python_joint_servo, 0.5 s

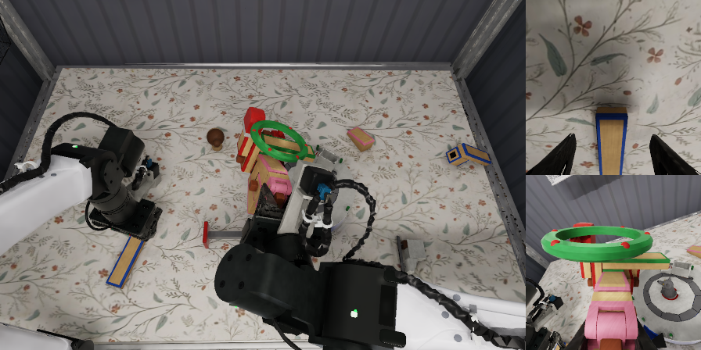R joints 76 78 61 -25 63 61, 226 -24 255, 95 10 -30, -1 -93 -36, 31. L joints -13 93 56 -54 0 6, 256 245 41, 0 -1 -100, -32 -95 1, 68. Camera 3 4 709, 49 -2 -87, -1 -100 2
right.servo_j([1.323, 1.370, 1.056, -0.434, 1.100, 1.069])
right.gripper.move(0.031)
left.servo_j([-0.222, 1.616, 0.973, -0.934, 0.007, 0.104])
left.gripper.move(0.068)

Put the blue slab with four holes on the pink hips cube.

right.servo_j([1.327, 1.370, 1.055, -0.418, 1.132, 1.059])
right.gripper.move(0.000)
left.servo_j([-0.223, 1.649, 0.907, -0.832, 0.004, 0.089])
